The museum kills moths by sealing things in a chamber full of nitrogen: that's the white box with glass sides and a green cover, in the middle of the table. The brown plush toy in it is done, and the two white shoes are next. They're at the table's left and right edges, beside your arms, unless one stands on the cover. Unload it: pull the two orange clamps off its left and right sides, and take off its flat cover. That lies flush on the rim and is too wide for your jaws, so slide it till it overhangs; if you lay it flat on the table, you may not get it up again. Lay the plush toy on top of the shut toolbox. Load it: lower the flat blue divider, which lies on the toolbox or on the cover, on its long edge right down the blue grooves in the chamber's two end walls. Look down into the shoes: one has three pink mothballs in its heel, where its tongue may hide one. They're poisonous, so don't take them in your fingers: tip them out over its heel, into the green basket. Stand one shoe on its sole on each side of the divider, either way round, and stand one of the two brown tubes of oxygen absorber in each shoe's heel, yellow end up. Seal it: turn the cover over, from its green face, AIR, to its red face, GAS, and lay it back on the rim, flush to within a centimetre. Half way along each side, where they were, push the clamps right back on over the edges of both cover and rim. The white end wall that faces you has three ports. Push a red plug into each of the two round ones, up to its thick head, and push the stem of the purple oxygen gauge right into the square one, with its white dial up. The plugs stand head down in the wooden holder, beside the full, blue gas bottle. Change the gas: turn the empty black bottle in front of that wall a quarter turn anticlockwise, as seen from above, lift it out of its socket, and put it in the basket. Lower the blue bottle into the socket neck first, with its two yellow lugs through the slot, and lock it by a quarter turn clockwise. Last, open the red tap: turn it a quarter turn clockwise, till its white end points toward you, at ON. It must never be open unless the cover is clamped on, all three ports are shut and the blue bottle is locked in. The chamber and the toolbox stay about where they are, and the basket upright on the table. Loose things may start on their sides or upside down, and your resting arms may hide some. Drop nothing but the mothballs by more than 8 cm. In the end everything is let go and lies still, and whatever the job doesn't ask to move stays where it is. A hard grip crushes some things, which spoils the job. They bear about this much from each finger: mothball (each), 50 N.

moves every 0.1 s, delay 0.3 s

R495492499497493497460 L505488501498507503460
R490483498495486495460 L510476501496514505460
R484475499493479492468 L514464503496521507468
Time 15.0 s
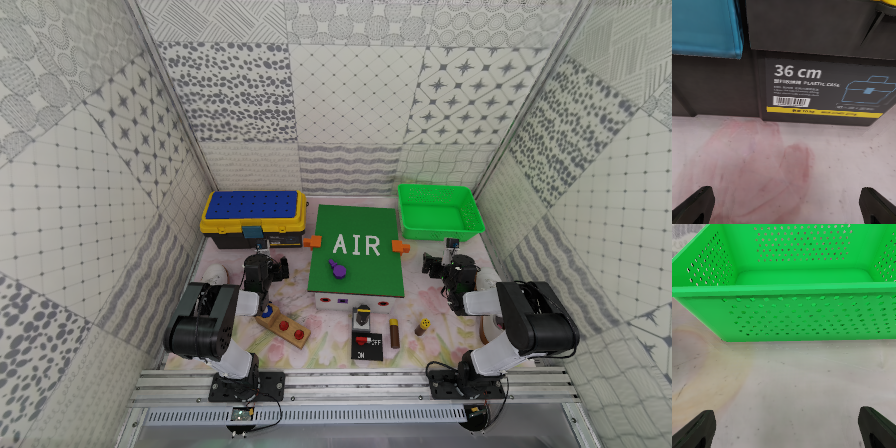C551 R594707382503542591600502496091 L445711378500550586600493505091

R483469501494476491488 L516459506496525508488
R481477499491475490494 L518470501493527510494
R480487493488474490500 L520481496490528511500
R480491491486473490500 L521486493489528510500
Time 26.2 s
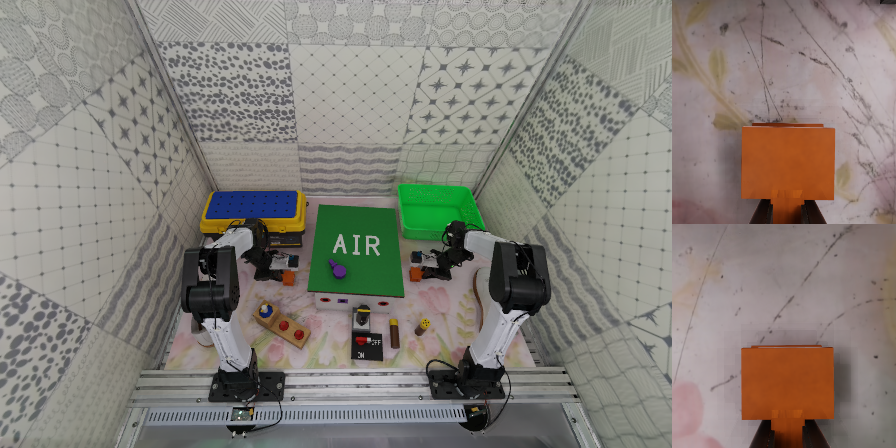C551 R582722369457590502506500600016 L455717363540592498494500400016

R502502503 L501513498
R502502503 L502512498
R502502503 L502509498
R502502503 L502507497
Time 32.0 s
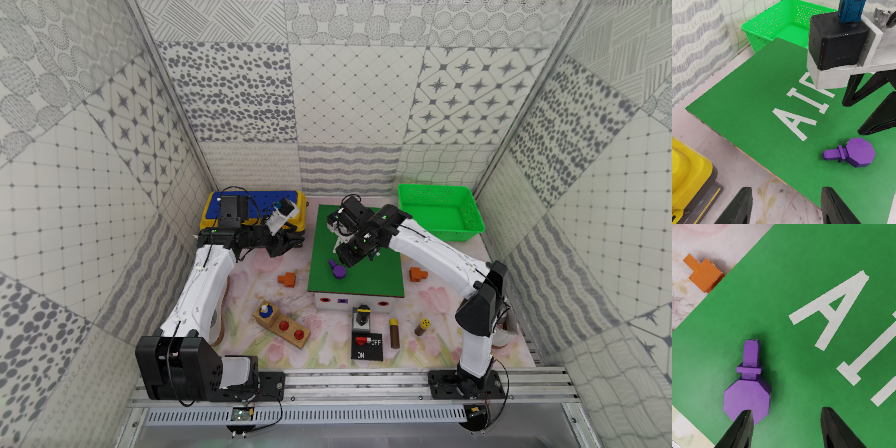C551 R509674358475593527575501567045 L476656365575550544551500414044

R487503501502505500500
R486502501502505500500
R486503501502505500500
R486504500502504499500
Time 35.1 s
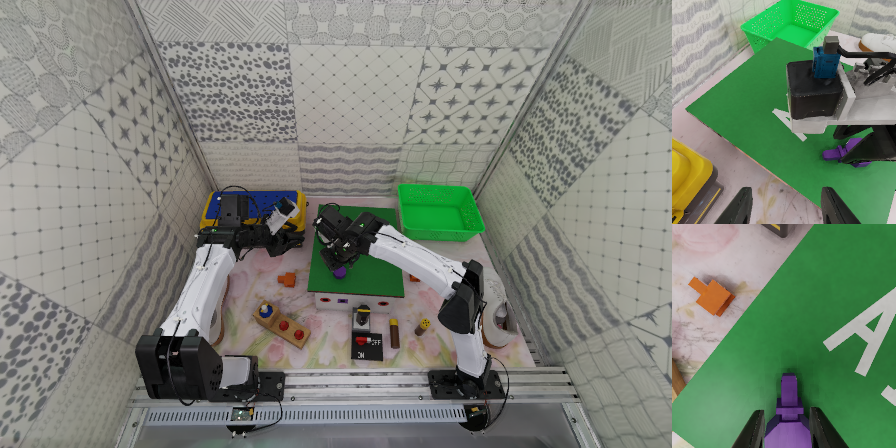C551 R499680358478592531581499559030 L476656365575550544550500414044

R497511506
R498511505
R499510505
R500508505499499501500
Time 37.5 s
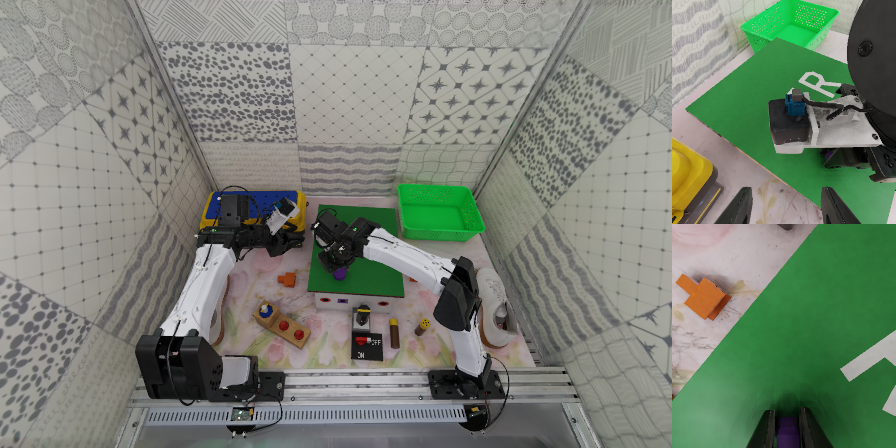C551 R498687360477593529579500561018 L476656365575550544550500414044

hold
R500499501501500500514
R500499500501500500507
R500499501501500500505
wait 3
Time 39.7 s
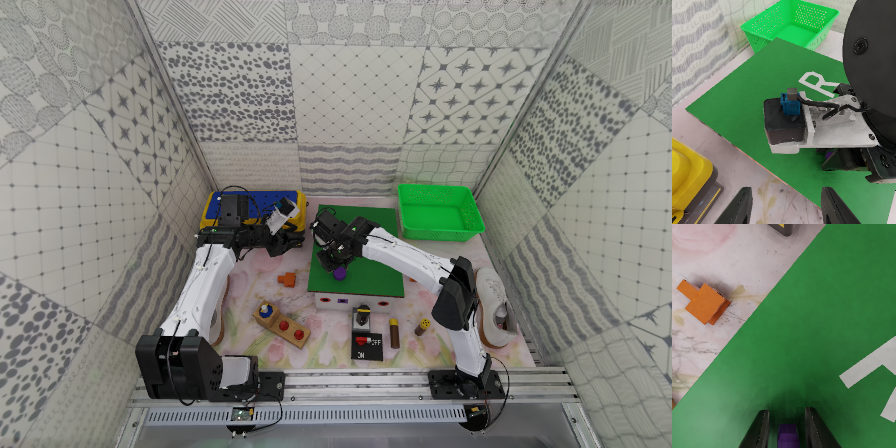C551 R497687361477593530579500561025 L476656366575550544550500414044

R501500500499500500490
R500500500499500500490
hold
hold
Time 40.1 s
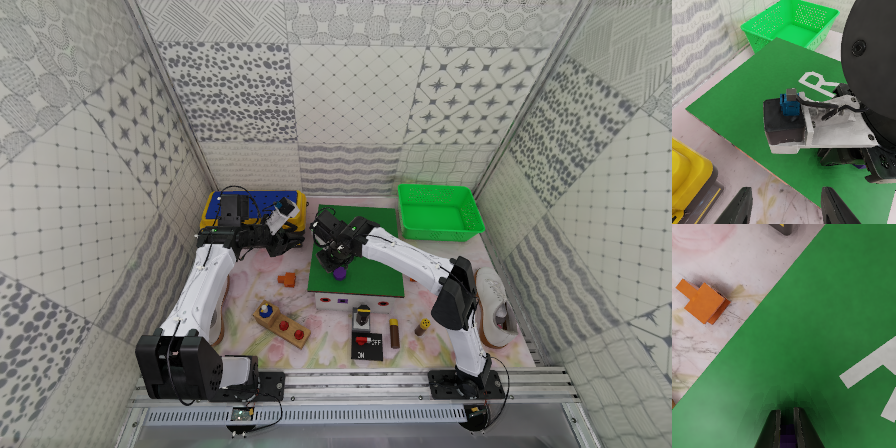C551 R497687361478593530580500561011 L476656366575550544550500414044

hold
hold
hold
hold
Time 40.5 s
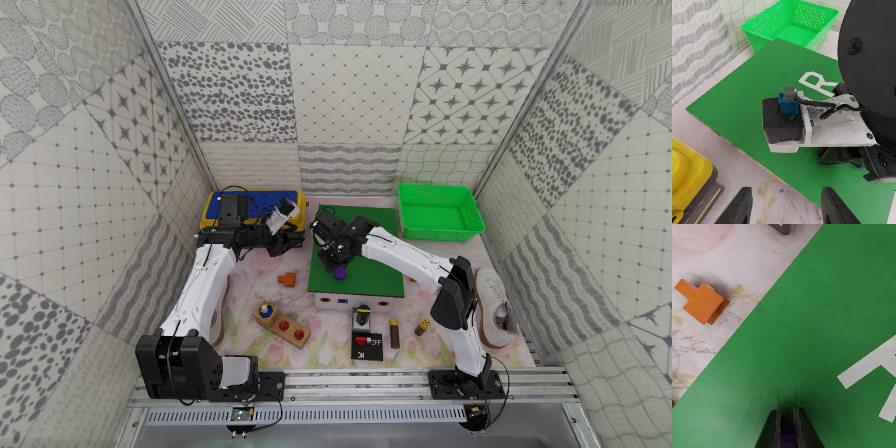C551 R497687361478593530580500561011 L476656366575550544550500414044

R501485499500500502490 L507501491497497493521
R502470498500501503490 L514501483494495487521
R502471498500501503490 L513501482494496487511
R507477492498502510490 L517496479494495484500
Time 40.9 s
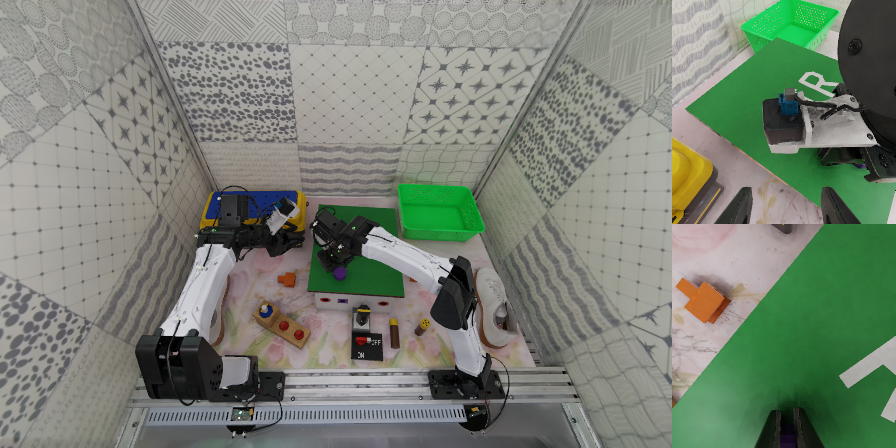C551 R497686361477593529579500561011 L476656366575550544551499414054

R513489485495503515490 L519493479493494481500
R517487481494504522490 L524496473491494477500
R511469484497506530490 L525494472490493475500
R503459487500506535490 L524491474490492474500
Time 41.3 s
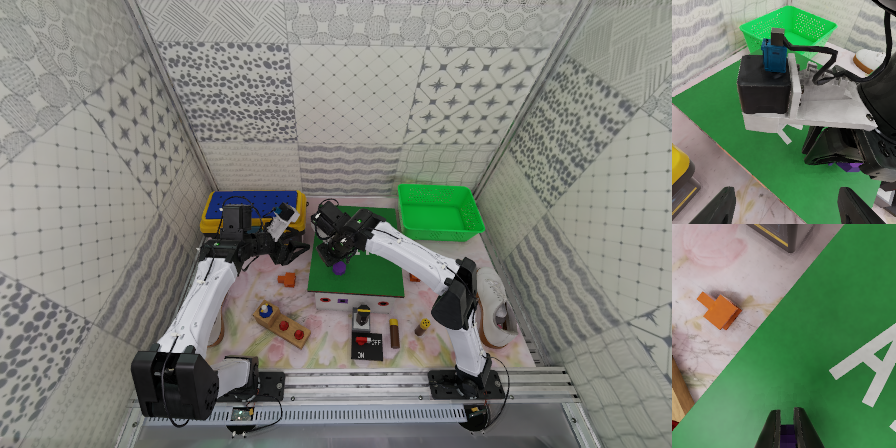C551 R499683360474593526580506560011 L480659360577544545556486418065

R500459487500505536490 L523490476490491474500
R499465486499505535490 L521490478490490475500
R500468486498505535490 L519491480490489475500
R501468486498505535490 L518491481490488475500
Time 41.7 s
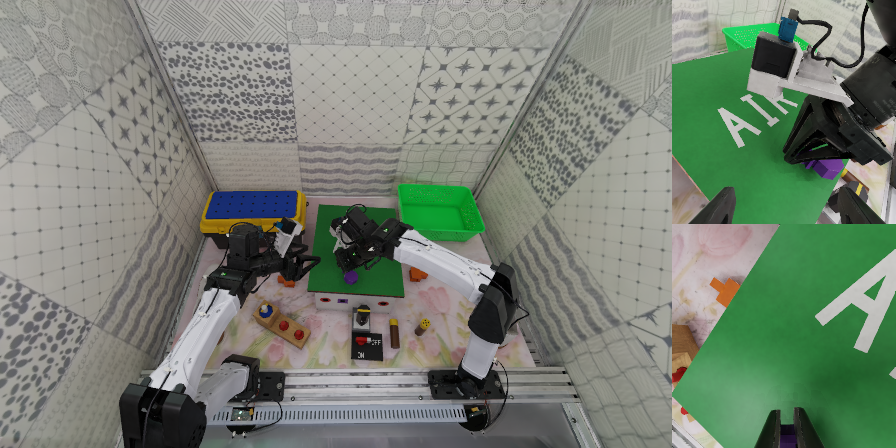C551 R506678354454586524580528553011 L488660349583532545555464424065

R502466485499504535490 L517492482489487474500
R502463486500504536490 L516491483489486474500
R503462485500504536490 L514491484489485473500
R504462485499504535490 L512491486489484473500
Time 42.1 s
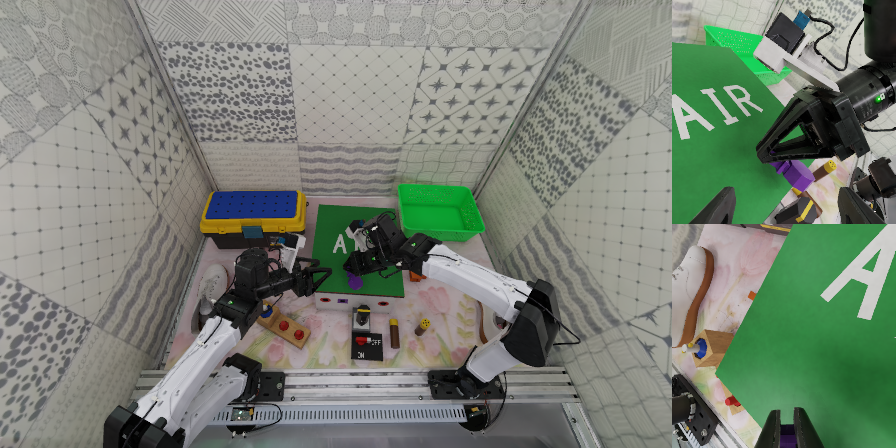C551 R511675349435572523573552545011 L496660339586519547549444433065

R505462485499504535490 L510491487488483473500
R506461484500503535490 L508491489488482473500
R507462483500503535490 L507491490487481472500
R508461483500503535490 L506492491487480472500
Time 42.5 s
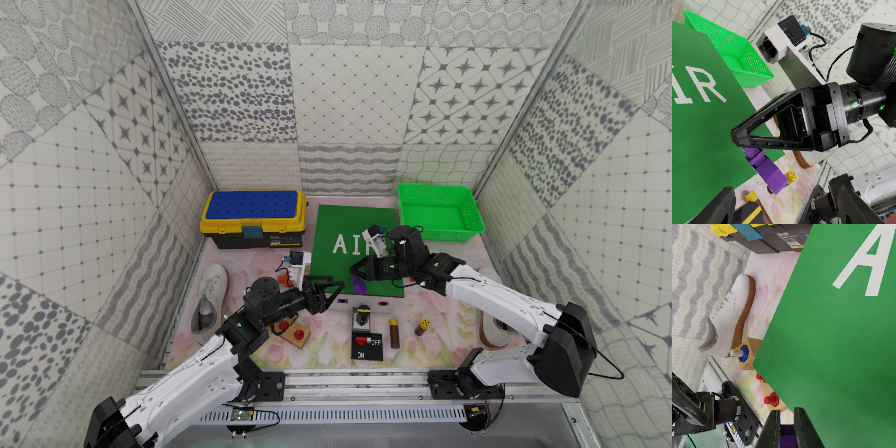C551 R514671345419552525558573536011 L505661329586508550539427444065

R509460483500504535490 L504490491487479471500
R510460484501504534490 L503493494487480473500
R510461486501503531490 L498492497488481474500
R509463488502503527490 L494488500490482475500
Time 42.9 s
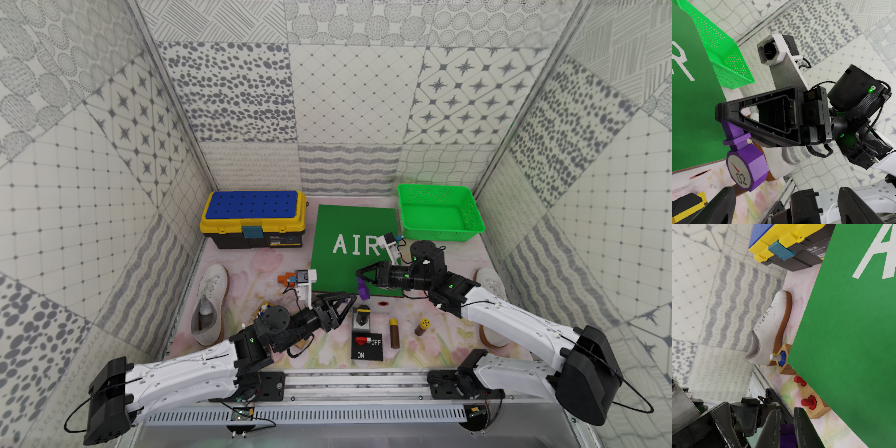C551 R518667340410533528541586530011 L512660321583498555528415455065

R507468492503502521490 L489488503493486480500
R507472492504502518490 L489488502494488482500
R507475491504502516490 L490491501495491485500
R508479490503502515490 L495498497495493488500
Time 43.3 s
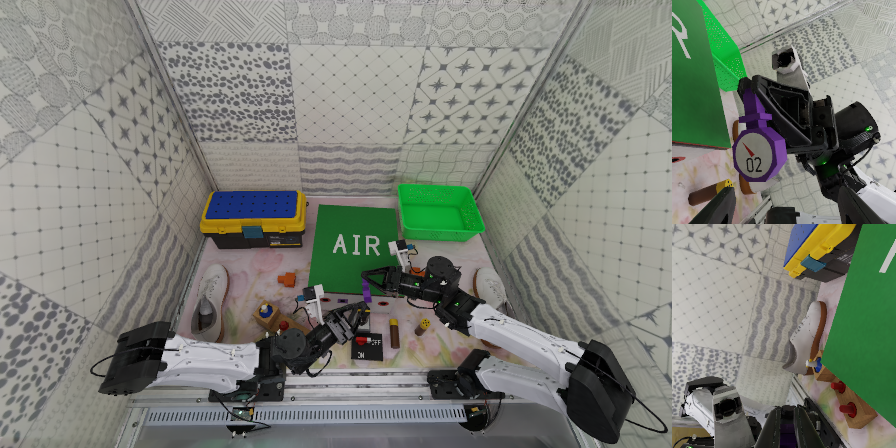C551 R520662337406511531519595524011 L518662316574491566518407468065

R508480491503502514490 L496499495495494490500
R508480492503502513490 L495498496496495489500
R508481492503502513490 L496497496496495490500
R508482491504502512490 L497497497496495490500
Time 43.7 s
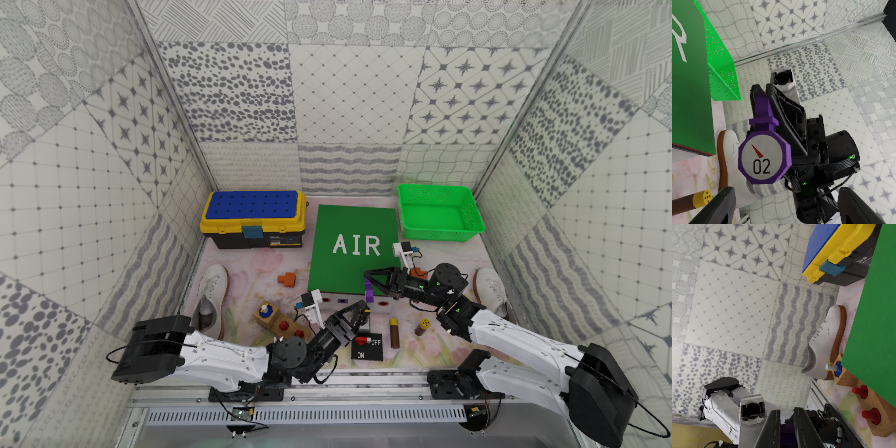C551 R522659336406501533509597523011 L518661315568487572510404473065

R507484492504502510490 L495496498497496492500
R506485493504502508490 L494495500498497493500
R504487493504501507490 L494494502498498495500
R504489493504501506490 L496496501499499496500
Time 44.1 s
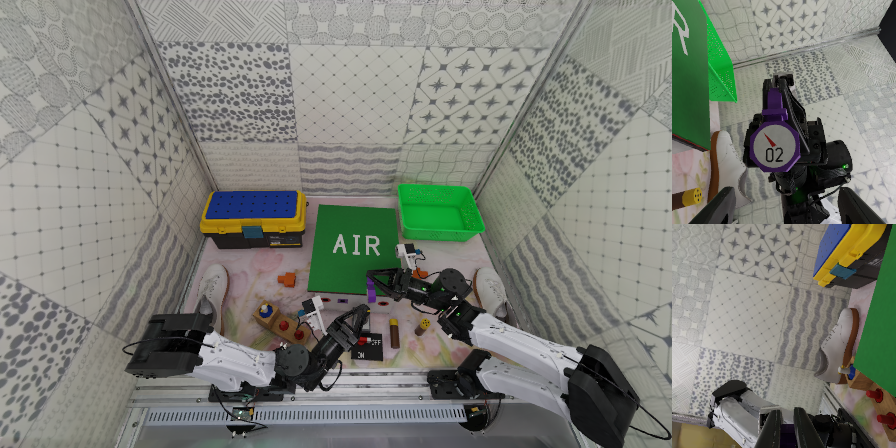C551 R523658335406495534503598521011 L519662313565485574506403475065

R503491493504500505490 L497498500
R503491493504500504490 L497498500
R502492494503500503490 L498499500
R502493496503501503490
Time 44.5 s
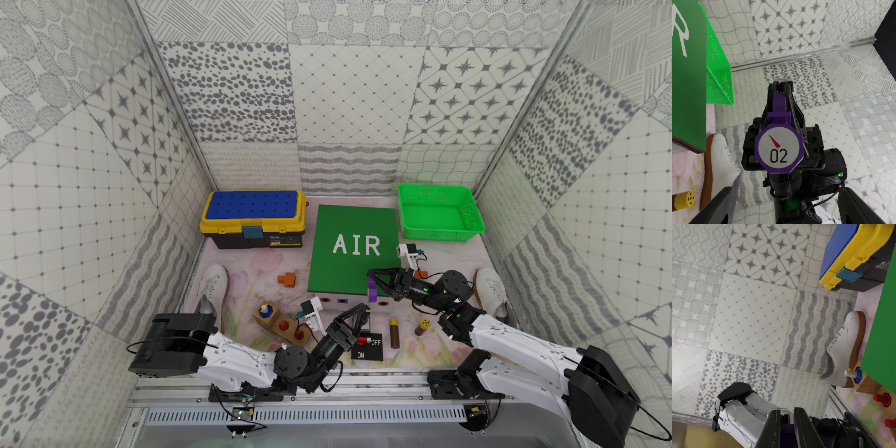C551 R523656335407493535501598522011 L518660314564483575503403476065

R501497499
hold
hold
hold
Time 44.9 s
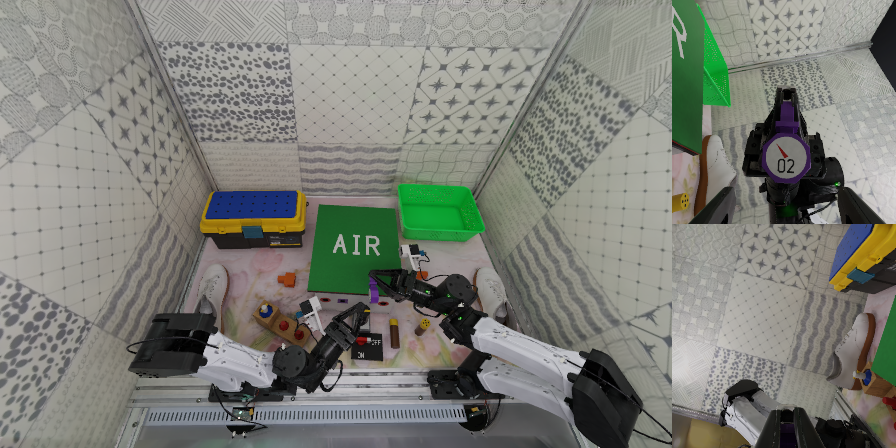C551 R524654333407488535497597525011 L517659314563482576501403477065

R499502500
R499502500
R499502500
R500502500
R500502500
R500502500
R500502500
R500502500
R500502500
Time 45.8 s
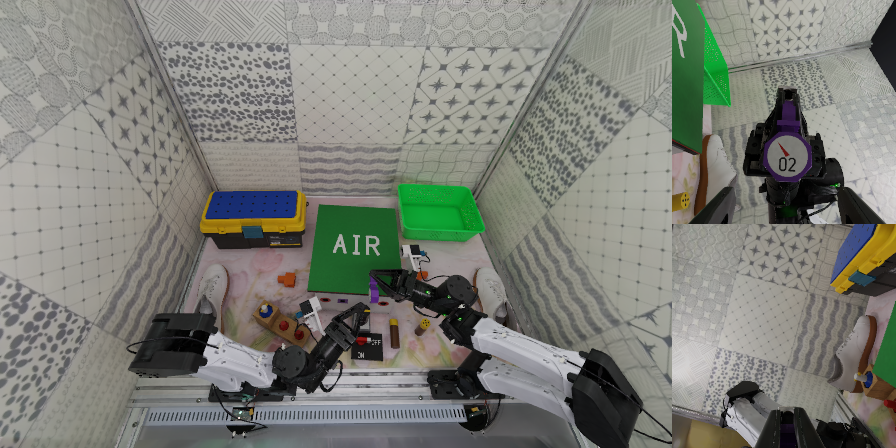C551 R524654334407487535497597526011 L517660314563483576501403477065

R500502500
hold
hold
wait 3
L503500501500501501500
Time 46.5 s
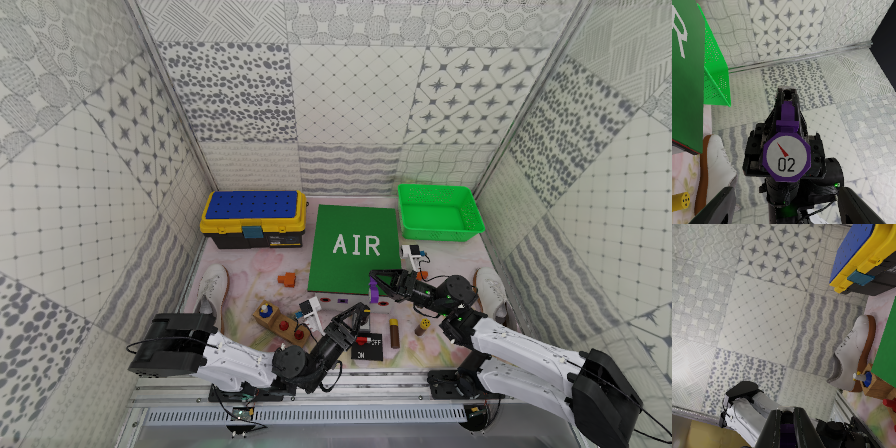C551 R524654334407488535497597525011 L517660314563483576501403477065

L505500503500501502500
L507500503
L509498504
L510495506
L511493506500502501500
L512492506
L513493505
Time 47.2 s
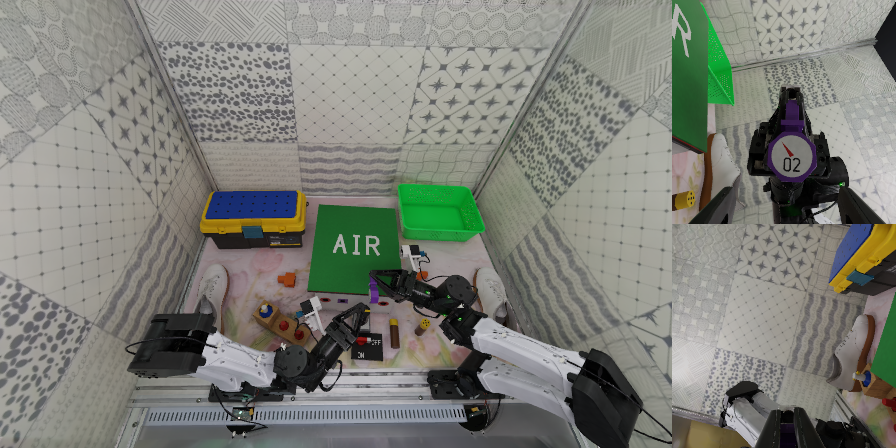C551 R524654334407488535497597525011 L517661315564484576503403477065

L511492505
L511491505501502498500
L511492506
L511493506
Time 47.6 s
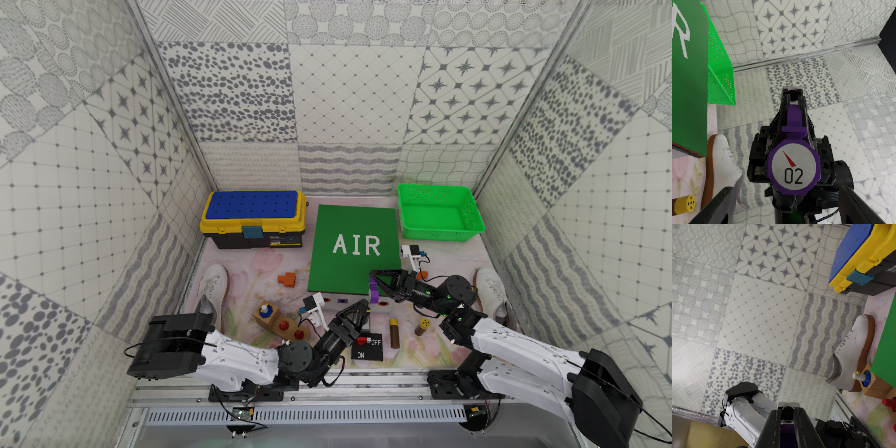C551 R524654334407488535497597525011 L519660316564485575504403478065

L511491507
L512490507
L511491506
L511492506501500499500
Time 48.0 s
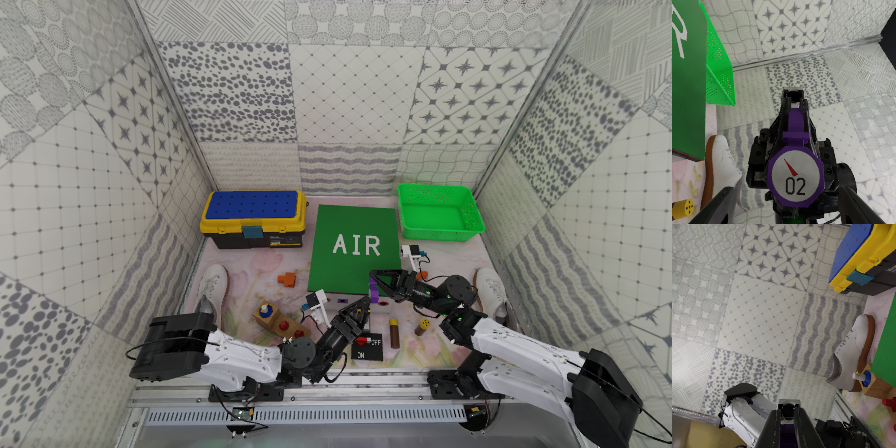C551 R524654334407488535497597525011 L521660318565485575504403477065

L510492508
L510492509
L508492506
L508494503
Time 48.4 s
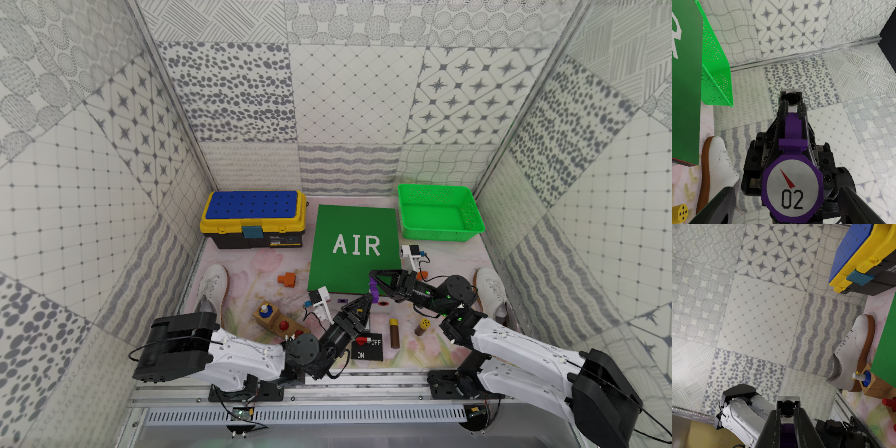C551 R524654334407488535497597525011 L522659320564485575504403477065

L507495501
L507495502
L507495502
L506495502
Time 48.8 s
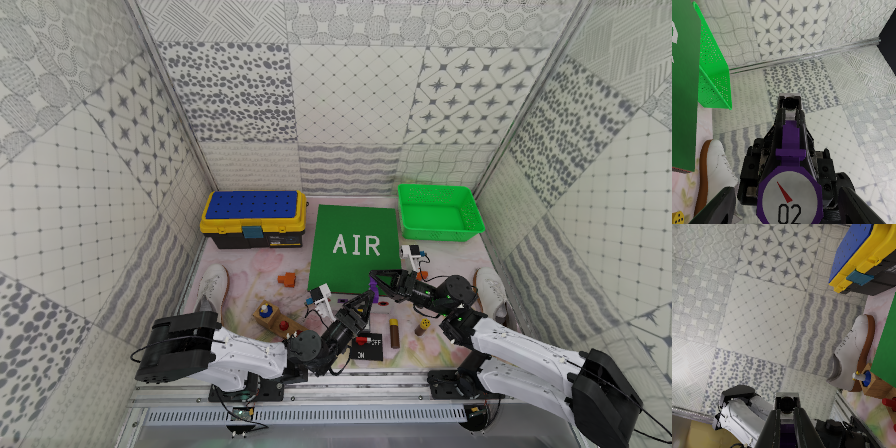C551 R524654334407488535497597525011 L523659321564484575503403477065

L505496502
L503498501
hold
hold
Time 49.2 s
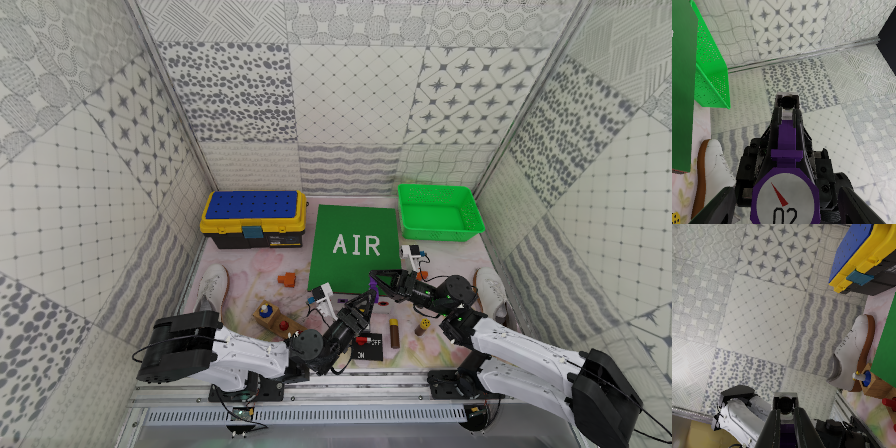C551 R524654334407488535497597525011 L524658321564484575503403477065

hold
hold
L500500500500499499460
L499500500500499500460
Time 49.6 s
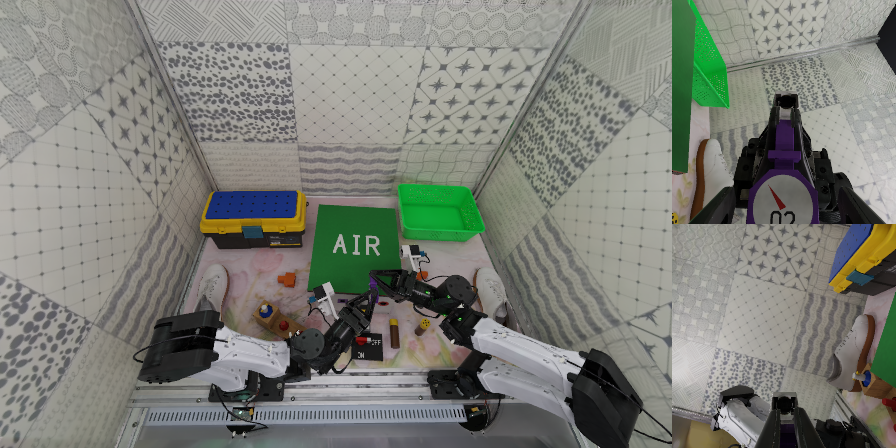C551 R524654334407488535497597525011 L525658321565484575503403476065

L499499500500499499460
L499498500500500499463
L498498500500500499463
L499498500500500499463
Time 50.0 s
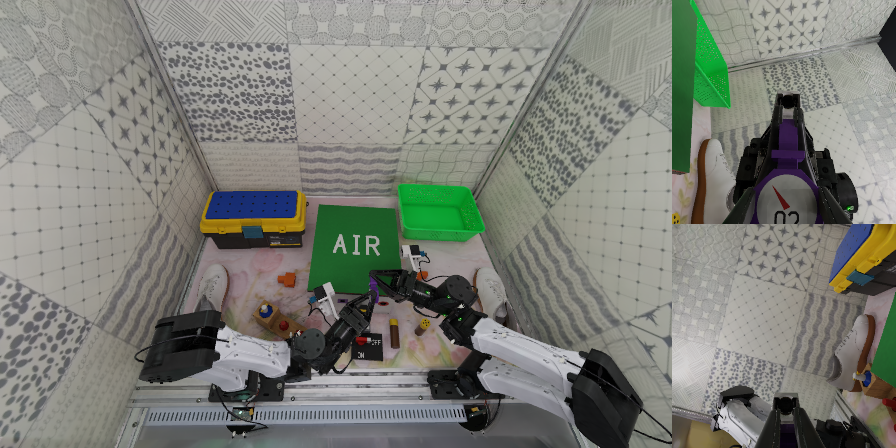C551 R524654334407488535497597525011 L525658322564484575503403476037

L499498500
L499498500
L499498500
L499498500
L499498500
L499498500
L499498500
L499498500
L499498500
L499498500
L499498500
L499498500
L499498500
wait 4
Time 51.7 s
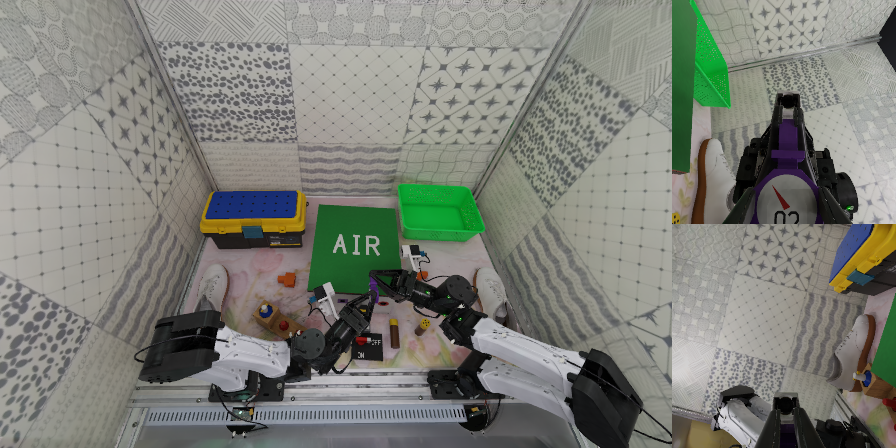C551 R524654334407488535497597525011 L525658322565484575504403476037

R500500500500500499535
R499500500500500499535
R500500500500500500525
R500497500 L501505500
R500496500 L503507500499499503490
R500497500 L503507500499499503490
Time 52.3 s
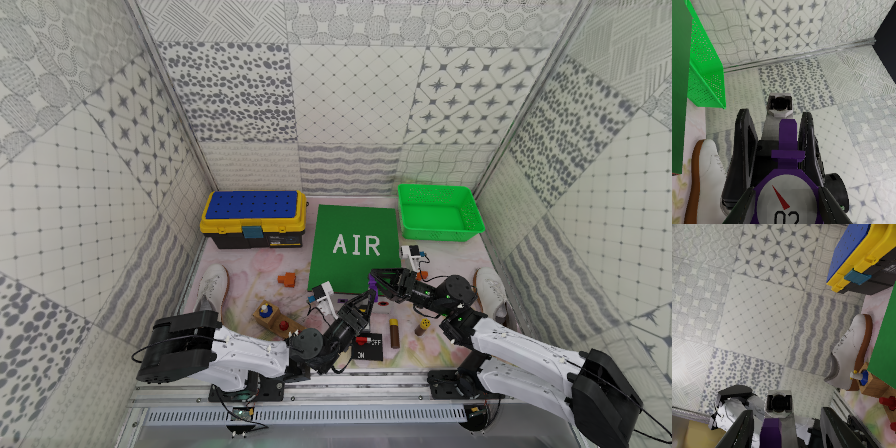C551 R524655334407489535499597525045 L524656321564482575500403476037

R500497500 L502507501500499503490
R500497500 L502506501500499503490
R513499495 L502505501
R526502491500500500500 L501503500
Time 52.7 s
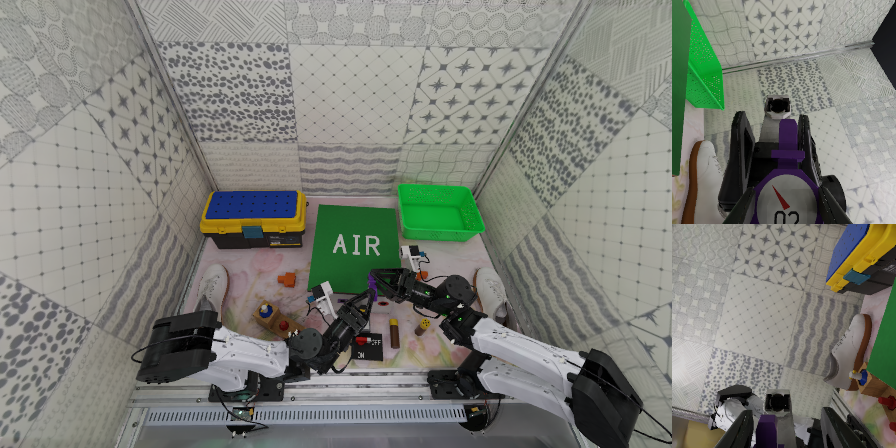C551 R524655334407489535499597525045 L524656322564482575500403477037

R530509497498501492500 L498495500499499509490
R526519507495502484500 L495487499499499517490
R515530517491502476500 L491486498498498523490
R510532522491502472500 L490494497498498527490
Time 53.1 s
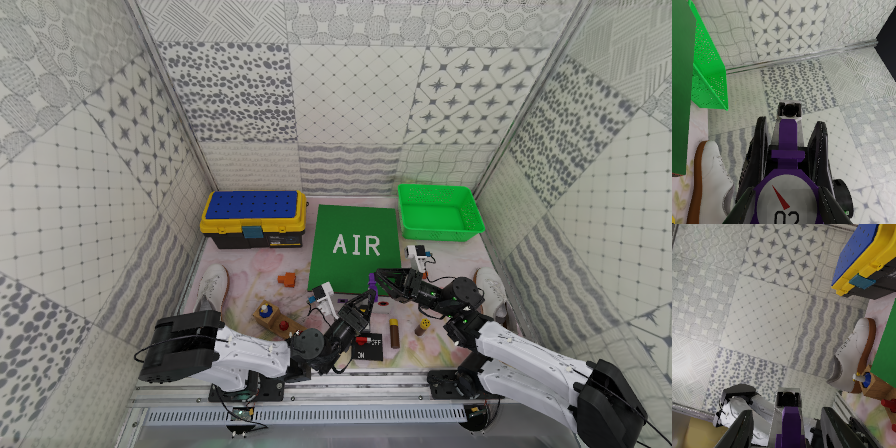C551 R529652333408486537497596529045 L524658322564484576503403477037

R508533522491502471500 L493518497497498534490
R509536522491502470500 L494533497497498538490
R511537522491503470500 L491536497497498538490
R514536521492503470500 L488532497497498535490
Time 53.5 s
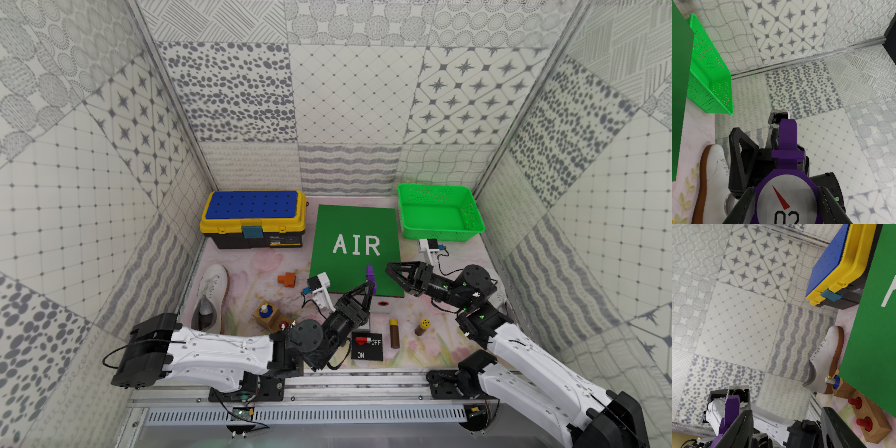C551 R535654340410506542518595526045 L522648322563495577518404479037

R516535521492504470500 L485530498497497533490
R518531522494505470500 L484530498497497531490
R518530523494506470500 L483534498497497531490
R520531523494506470500 L483537498498496532490
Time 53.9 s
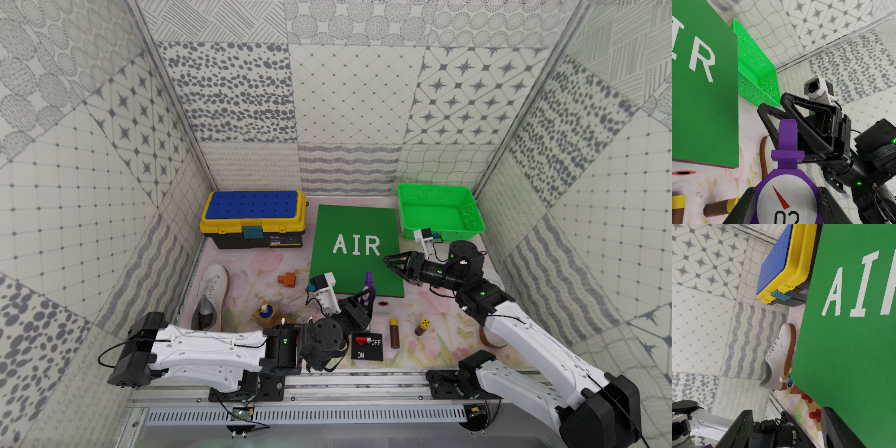C551 R537662348416533543544588518045 L521655321561519577549415482037

R521530523494507470500 L482538498498496532490
R522529523494507470500 L482537498498496531490
R522528522494507470500 L480537499499496530490
R523527522494507470500 L479537500499496529490
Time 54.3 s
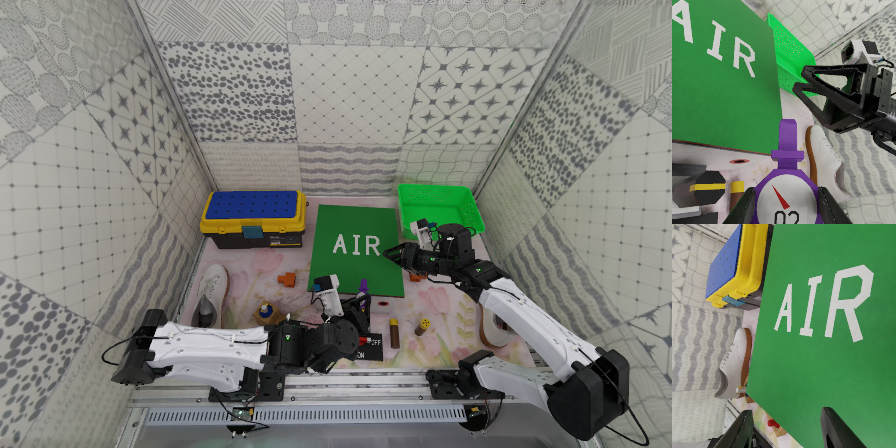C551 R540668357430554546566574513045 L518664320551538577572432486037

R522527521494506469500 L479539500500496529490
R521526520494506469500 L480539500500495529490
R521525518494505470500 L480541500500496528490
R522524517494506471500 L480543500501496526490
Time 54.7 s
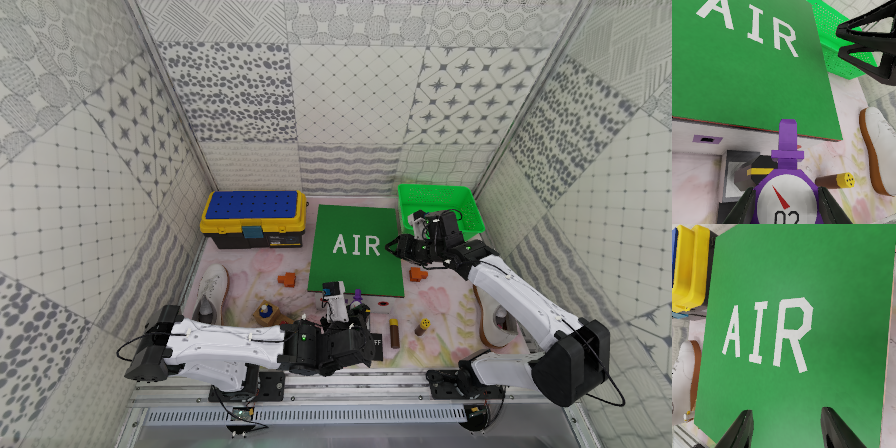C551 R545673366450572548583555505045 L515676319537553576589455489037

R520519510495504477500 L482531501501497520490
R518517507495504479500 L484529501502497517490
R516514504495503482500 L485527501502497514490
R513512505496503484500 L486528501502498514490
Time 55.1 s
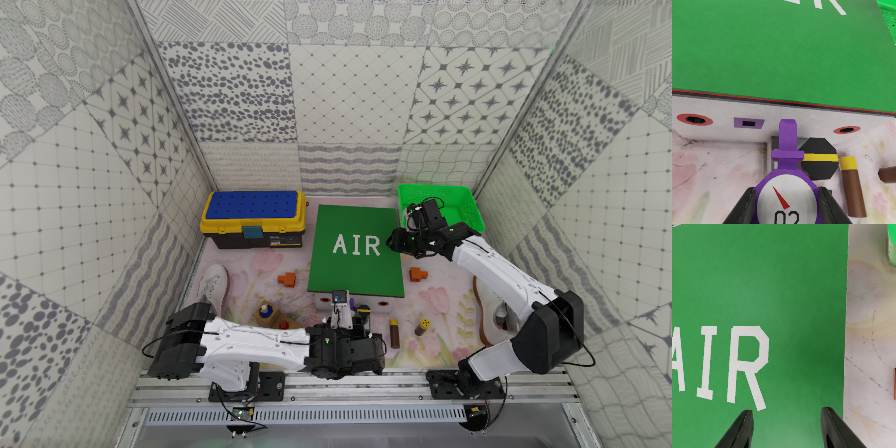C551 R549679374471583548594533499045 L512689318520563575597479492037

R512512504496502486500 L485527501502498513490
R511511502496502487500 L485523502502498512490
R509510501496502488500 L486520502502499510490
R507508499496501491500 L487514502502499508490
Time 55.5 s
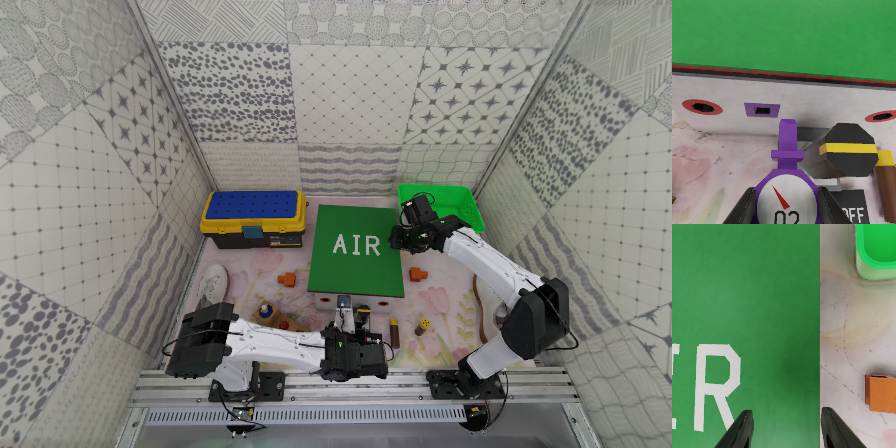C551 R551681377483587547598522496045 L511696318512565575599489493037

R506507496496501493500 L487512502502499507490
R506506495496500494500 L488512503502499507490
R505506496497500495500 L487513504502499508490
R504506496497500495500 L487512506502499507490
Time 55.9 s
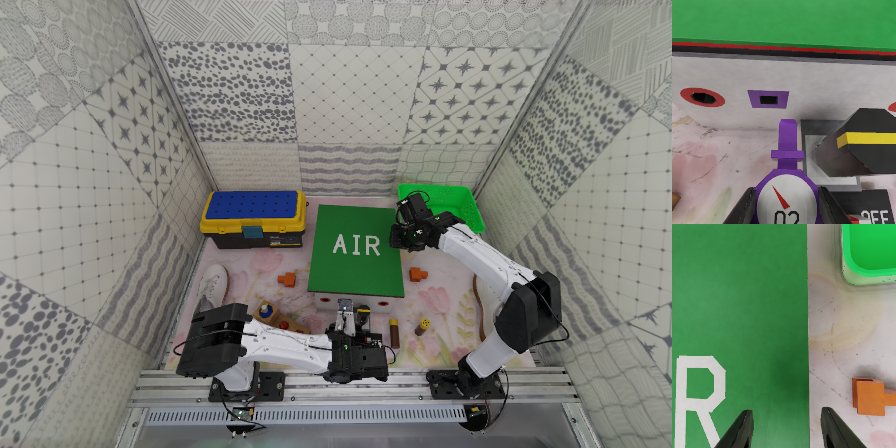C551 R552682378488588546599516495045 L510700318509566575600494493037

R503506496497500496500 L488510508502499507490
R502504497498500497500 L488508509502499506490
R502501498 L488507507502500507490
R501500500 L488507504502500507490
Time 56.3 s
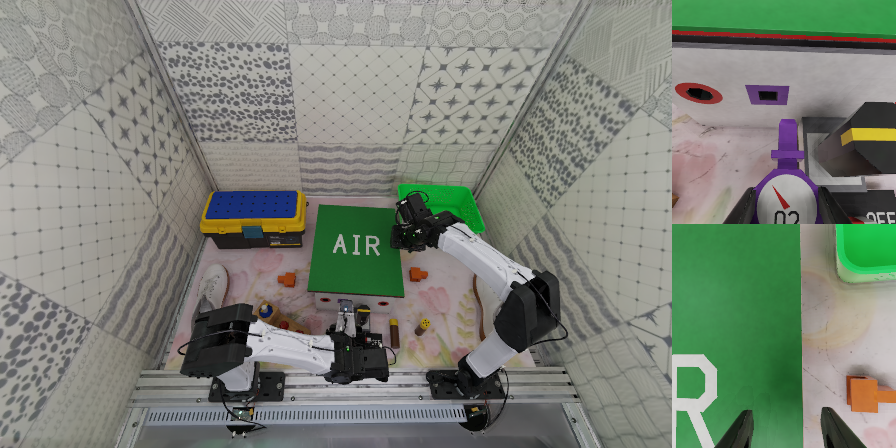C551 R553683378491589545599512494045 L510702319508566575600495494037

L488506502502500507490
L488506502502500506490
L488506502502500506490
L489505502502500506490
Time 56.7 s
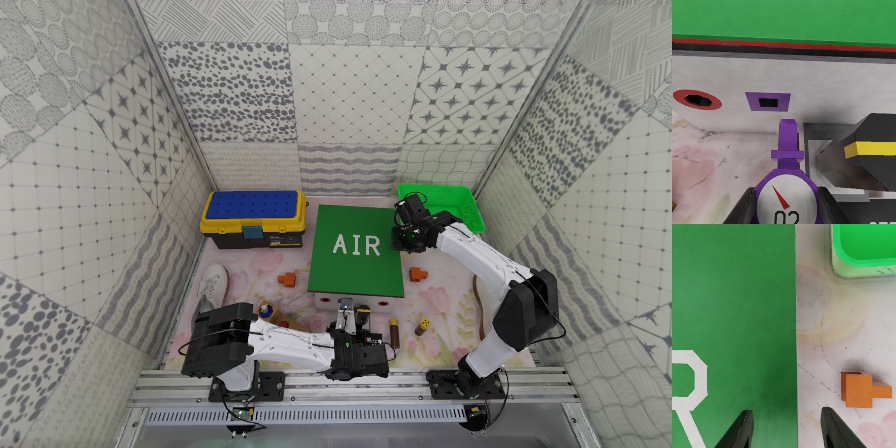C551 R554684377493590544599511494045 L510702320508566575600495494037

L493502502502500504490
L495500503502500503490
L496499502
L497499502
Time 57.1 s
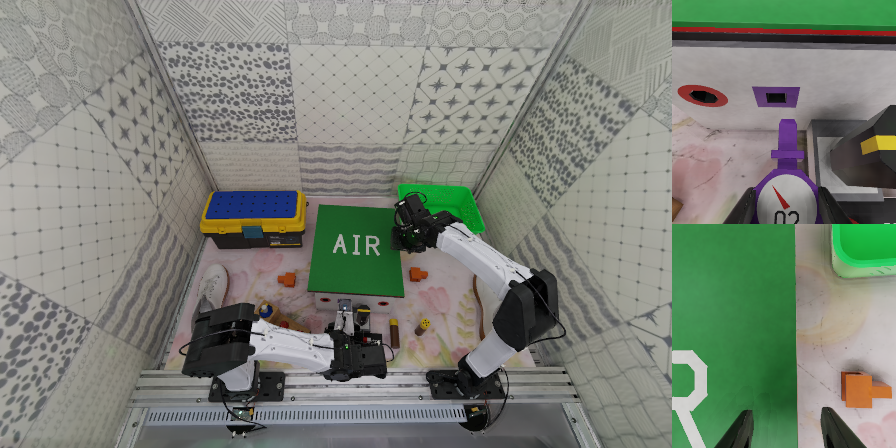C551 R554684377493590544599511494045 L509704320506566575600499493037

L499499501
hold
hold
hold
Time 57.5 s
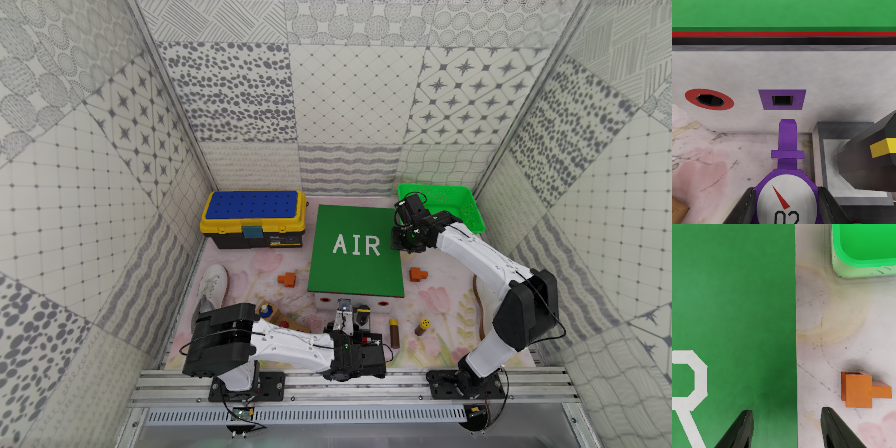C551 R554684377493590544599511494045 L508704320505565576600501493037

L498500501500499499490
L497500502501498499490
L497500502
hold
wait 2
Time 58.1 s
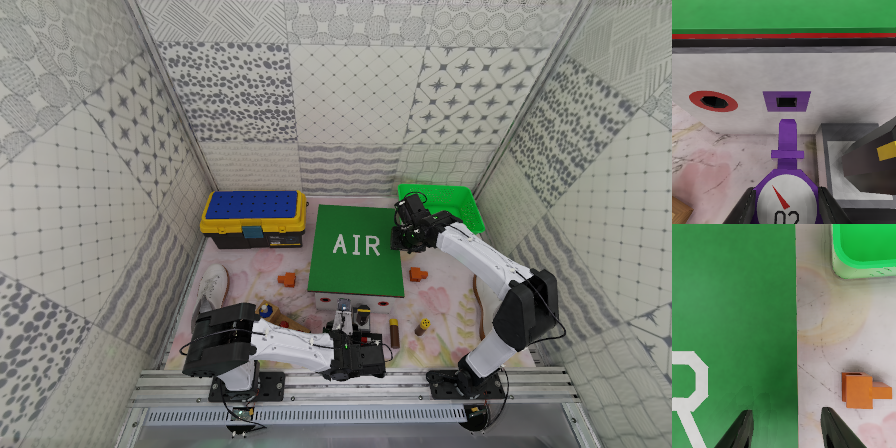C551 R554684377493589544599511494045 L507704321504564577600502494037

hold
hold
L502499502
L504499505
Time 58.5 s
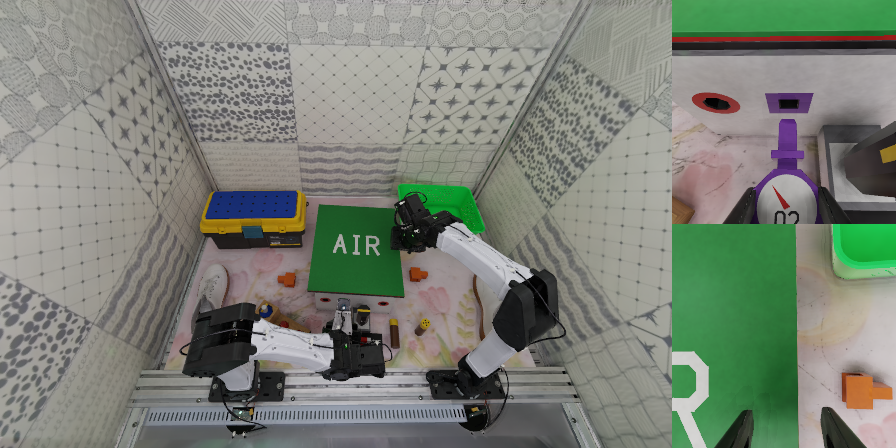C551 R554684377493589544599511494045 L507704321503564577600502494037

L504499506
L504499506
L505499504
L505499503
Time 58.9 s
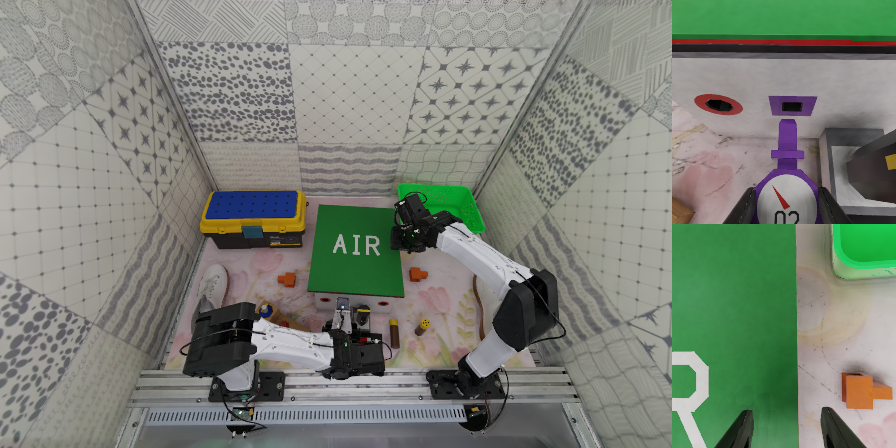C551 R554684377493589544599511494045 L506704322502564577600501496037

L504499503
L504499502
L504500502
L504500502
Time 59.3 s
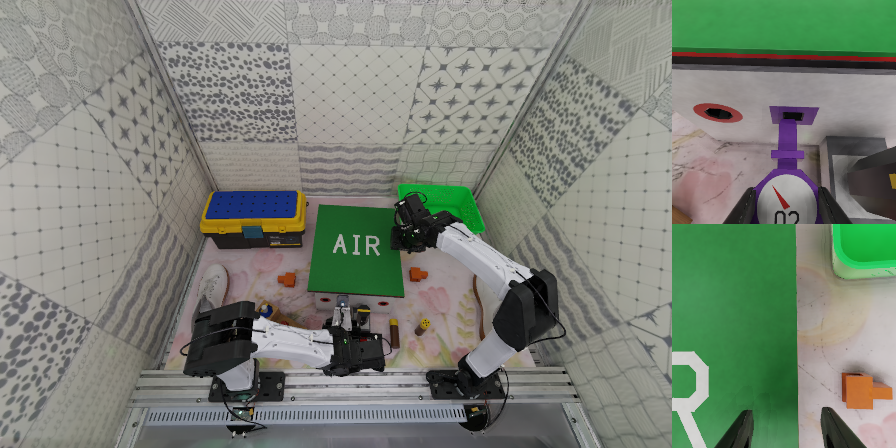C551 R554684377493589544599511494045 L506704324502564577600500497037

L504500502
L504500502
L504499503
L504499504
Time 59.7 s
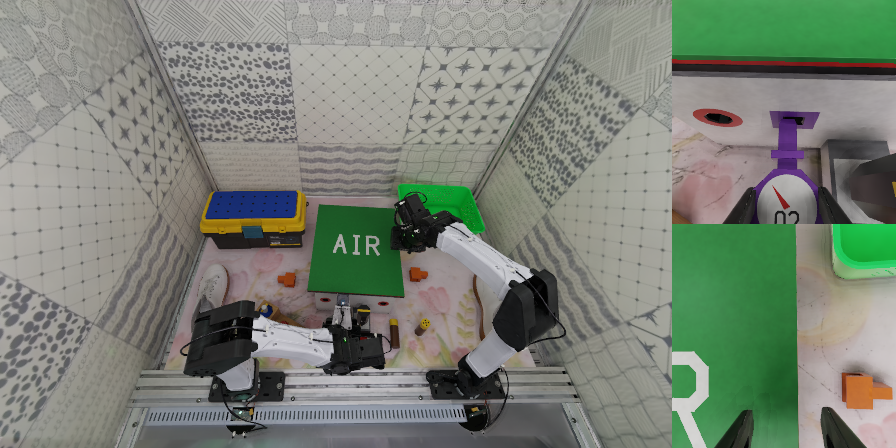C551 R554684377493589544599511494045 L506704324502564577600502496037

L500500500500500500490
hold
hold
hold
